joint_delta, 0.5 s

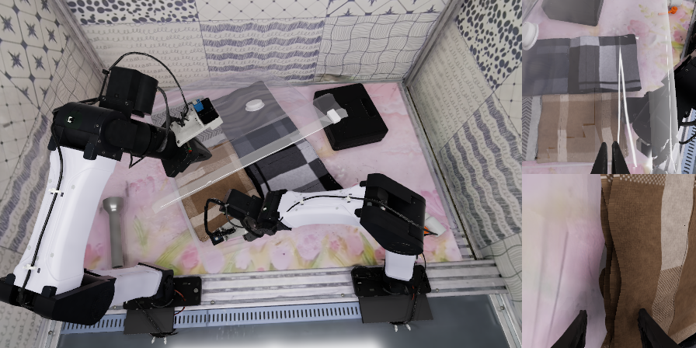R joints 69 110 69 -25 10 -52, 183 90 34, 29 32 -90, 82 40 41, 44. L joints -18 75 98 -84 29 41, 225 147 332, 24 -60 -76, -92 -39 1, 3. Camera -106 44 842, 48 -2 -88, -5 -100 -1

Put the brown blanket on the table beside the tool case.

R486526511529479482499 L500500500500500500497
